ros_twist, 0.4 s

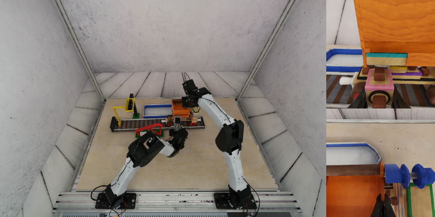R 520 -101 181, 53 3 -85, 5 -100 0, 4. L 438 -22 91, 99 5 -13, 5 -100 2, 31. Camera -125 54 880, 66 1 -75, 0 -100 -1

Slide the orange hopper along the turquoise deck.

right_twist: {linear: {x: 0.000, y: 0.000, z: 0.000}, angular: {x: 0.00, y: 0.00, z: 0.00}}
right_gripper: {position: 0.000}
left_twist: {linear: {x: 0.009, y: 0.001, z: 0.002}, angular: {x: 0.00, y: 0.00, z: 0.00}}
left_gripper: {position: 0.000}
